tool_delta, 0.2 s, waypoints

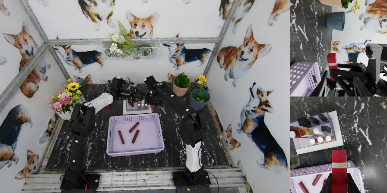R 49 724 540, -10 94 33, 98 15 -12, 23. L -17 702 582, 98 21 0, 21 -97 9, 44. Camera 889, 0 77 64, 100 0 0

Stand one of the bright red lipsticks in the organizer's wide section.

R502488480505502496489 L497499511497492492501
